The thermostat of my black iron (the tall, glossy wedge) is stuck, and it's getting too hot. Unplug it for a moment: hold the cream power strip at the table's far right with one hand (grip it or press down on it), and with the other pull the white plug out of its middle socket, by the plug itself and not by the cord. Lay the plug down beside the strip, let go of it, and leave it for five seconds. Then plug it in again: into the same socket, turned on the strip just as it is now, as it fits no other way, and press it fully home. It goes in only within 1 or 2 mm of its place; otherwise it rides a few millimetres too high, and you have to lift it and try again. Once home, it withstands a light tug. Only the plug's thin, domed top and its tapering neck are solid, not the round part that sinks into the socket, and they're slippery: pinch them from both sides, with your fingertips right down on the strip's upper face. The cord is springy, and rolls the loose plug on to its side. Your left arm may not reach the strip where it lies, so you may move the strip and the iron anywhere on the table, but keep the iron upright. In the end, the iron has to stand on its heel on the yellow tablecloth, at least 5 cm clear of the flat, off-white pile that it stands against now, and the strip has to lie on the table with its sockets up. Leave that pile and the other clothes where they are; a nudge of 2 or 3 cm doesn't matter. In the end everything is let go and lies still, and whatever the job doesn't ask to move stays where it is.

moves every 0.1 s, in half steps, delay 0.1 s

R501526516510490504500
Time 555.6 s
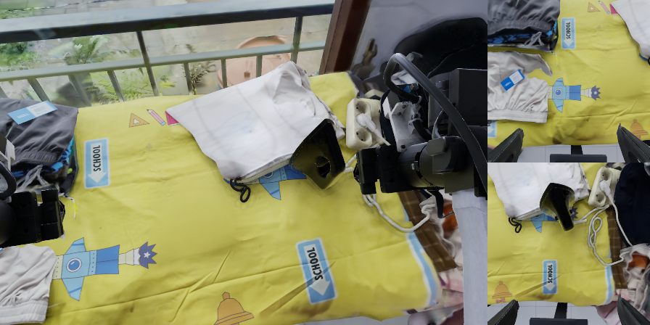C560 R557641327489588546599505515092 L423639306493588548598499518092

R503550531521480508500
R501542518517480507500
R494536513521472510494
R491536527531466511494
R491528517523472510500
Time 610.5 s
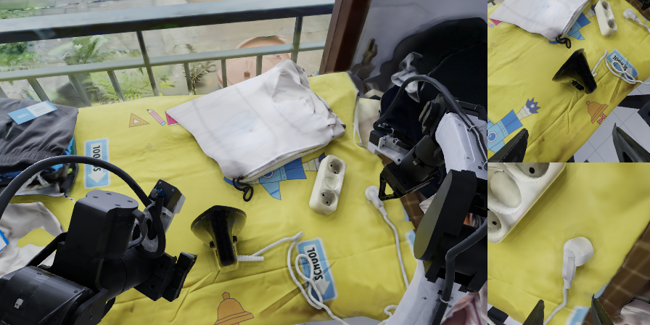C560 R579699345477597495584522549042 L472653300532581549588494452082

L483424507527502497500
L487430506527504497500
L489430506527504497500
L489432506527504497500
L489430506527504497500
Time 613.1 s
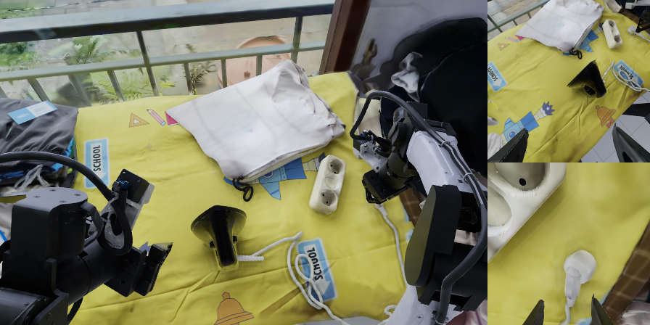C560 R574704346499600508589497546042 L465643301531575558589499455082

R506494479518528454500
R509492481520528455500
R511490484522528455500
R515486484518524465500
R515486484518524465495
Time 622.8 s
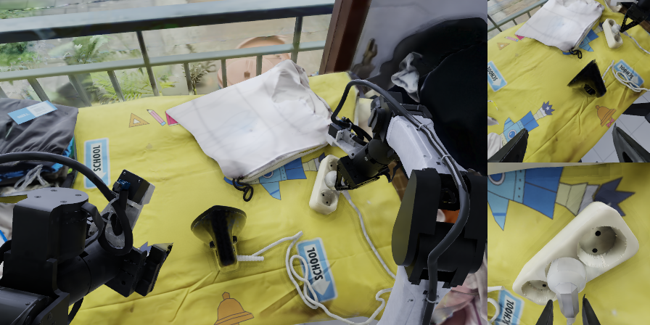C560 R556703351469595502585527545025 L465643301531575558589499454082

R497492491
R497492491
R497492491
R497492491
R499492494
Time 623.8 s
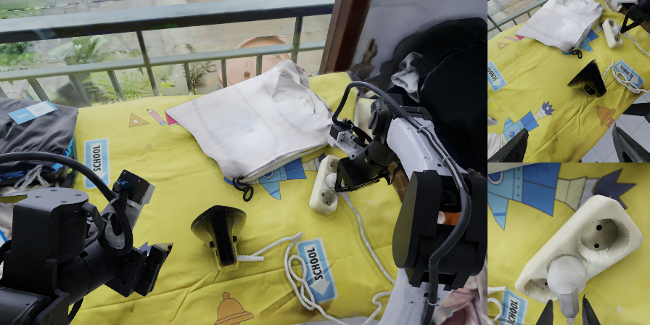C560 R556703350469595502587527542025 L465643301531575558589499454082

R502496502
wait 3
R500502500
R498504500
R498506500
R498508500
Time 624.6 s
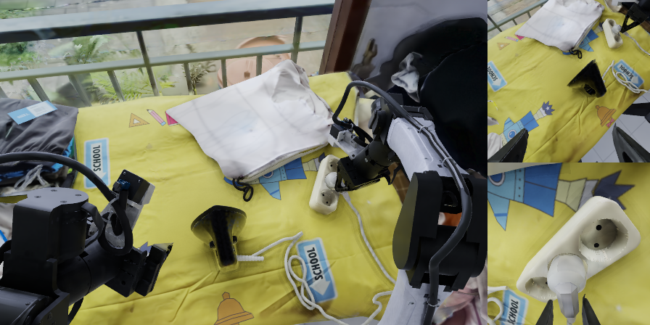C560 R555702350469595502587527542025 L465643301531575558589499454082

R500508502
R500508502
R500508502
R498510500
R498510500
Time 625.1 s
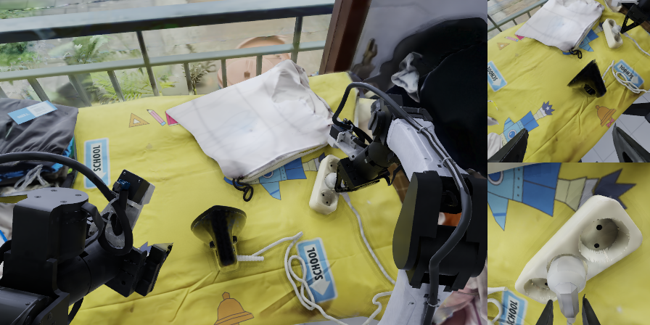C560 R555703350469595502587527542025 L465643301531575558589499454082

R498510500
R498510500
R498510500
R498510500
R498510500
R498510498
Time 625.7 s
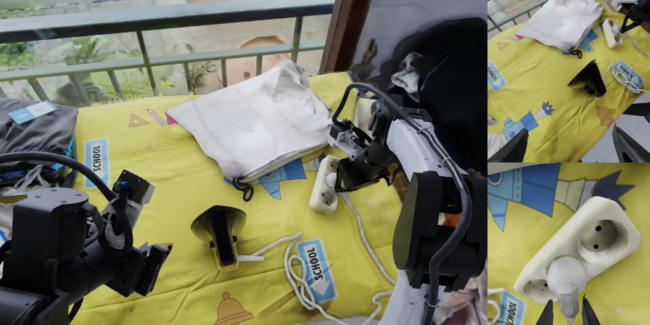C560 R556703350469595503587527542025 L465643301531575558589499454082

R498510498
R498510498
R501508496
R500508498
R500508498
R500508498
R502508498
R502508498
R502506498
R502506498
R502506498
R502506498
R502506498
R500506498
R500506498
R500506498
R500506500
R500504500
hold
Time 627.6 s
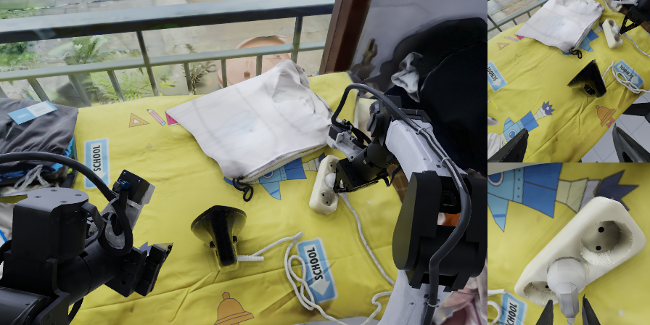C560 R555703350469595503587527542025 L465643301530575558589499454082

hold
hold
hold
hold
R502496500
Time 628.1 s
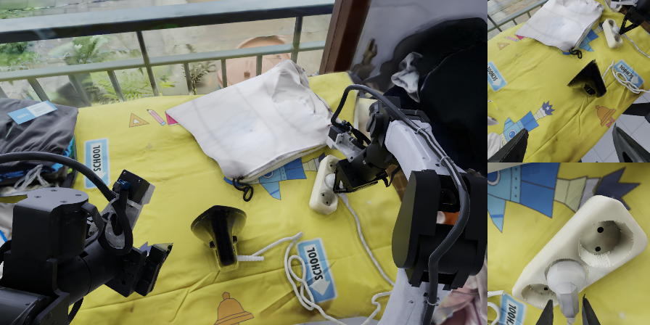C560 R555704350469595502587528541025 L465643301530575558589499454082

hold
R500500498
R500502498
R501506496498498500490
R501510494
R501512494
R499516492
R499516492
R499516492
R499516492
R499516492
R499516492
R499516492
R499516492
R499516492
R499516492
R499516492
R499516492
R499516492
R499516492
R499510494
R501504496
R500498498
R500492500502498500490
R501492504
R499492504
R500492502
R500492502
R500492502
R500492502
R500492502
R500492502
R500492502
R500492502
R500492502
R500492502
R500492502
R500496502
R500500502
R500500500500498500522
R500500500500498500522
R500500500502498500518
R496492501
R496492501
R496492501
R496470501
R496450501
R502424500
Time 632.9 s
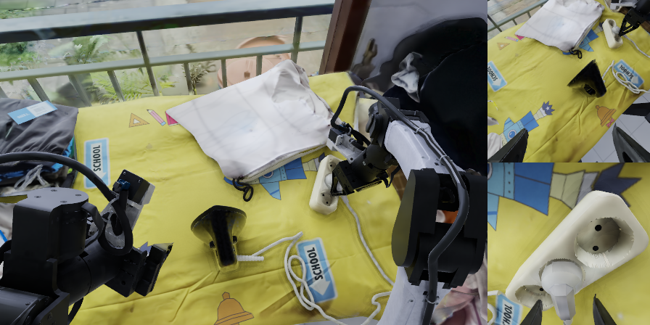C560 R556705348470595498587528541046 L465643301530575558589499454082

R508400510512500502500
R516376511518500501500
R524360504520502499500
R533352500522502500500
R535354498522502500500
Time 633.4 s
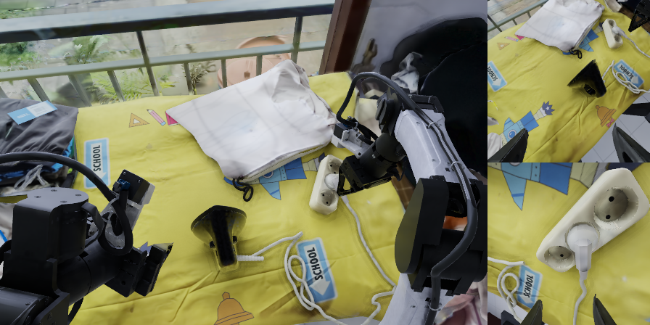C560 R558689344469595494586531541046 L465643301530575558589499454082

R524392504520502499500
R512430512518500499500
R504454511514500500500
R505460509514502500500
R504462511514502500500
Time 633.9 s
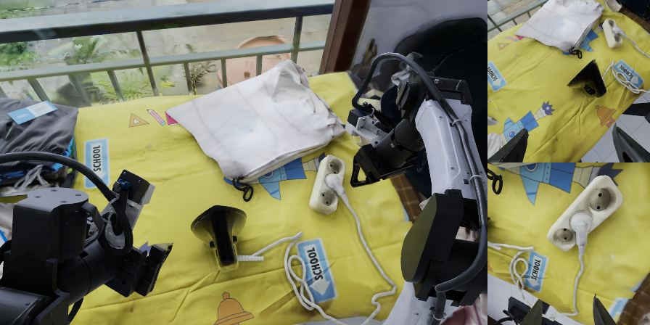C560 R560681343469595497586529542046 L465643301530575558589499454082

R504462511512502500500
R503464509512502500500
R501472504510502502500
R500486502
R500496502
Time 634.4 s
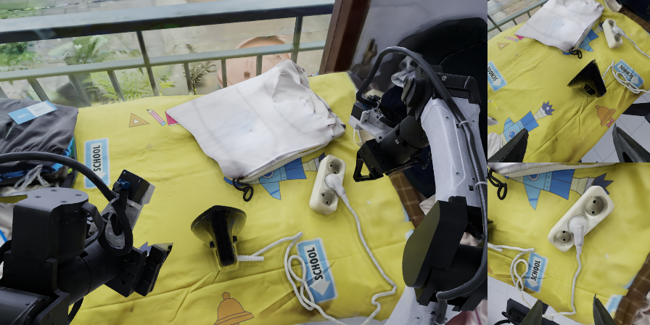C560 R561676344470595503586526543046 L465643301530575558589499454082

hold
hold
hold
hold
hold
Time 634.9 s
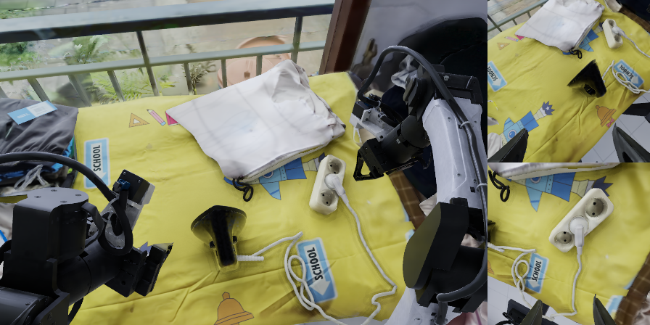C560 R561676344469595503586527543046 L465643301530575558589499454082

hold
hold
hold
hold
hold
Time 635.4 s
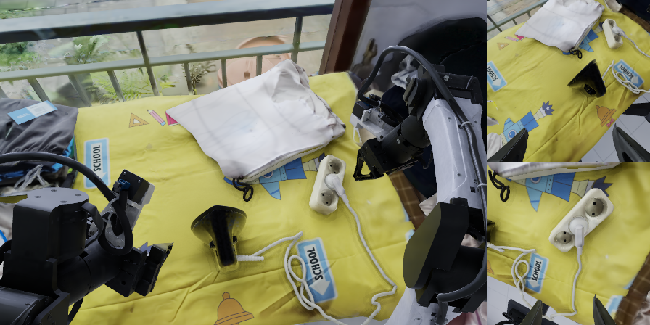C560 R561676344469595503586527543046 L465643301530575558589499454082

hold
hold
hold
hold
hold
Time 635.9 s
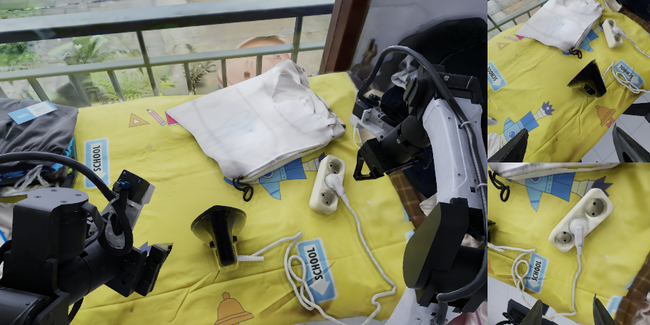C560 R561676344469595503586527543046 L465643301530575558589499454082

done
